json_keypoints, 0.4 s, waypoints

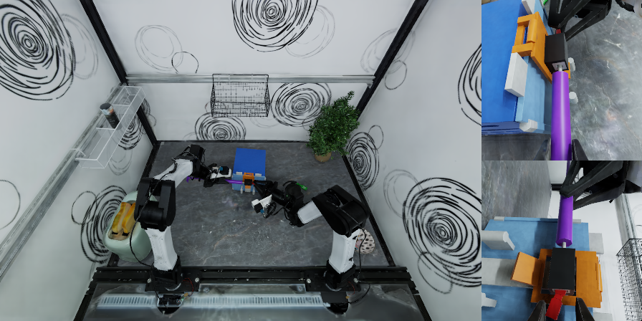R 369 -25 115, 61 79 -9, 6 7 100, 26. L 386 114 120, 7 -76 -65, -97 9 -22, 16. Camera -126 52 888, 64 0 -77, 0 -100 1
{"right": {"points": [295.8, -119.0, 125.4, 367.8, -26.1, 92.0, 370.4, -23.0, 137.6]}, "left": {"points": [377.1, 205.5, 197.8, 368.4, 116.1, 116.2, 403.3, 112.7, 124.1]}}

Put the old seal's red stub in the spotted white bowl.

{"right": {"points": [295.8, -119.0, 125.4, 367.8, -26.1, 91.9, 370.4, -23.0, 137.7]}, "left": {"points": [375.4, 206.3, 202.3, 376.2, 117.8, 120.7, 395.6, 115.9, 125.3]}}
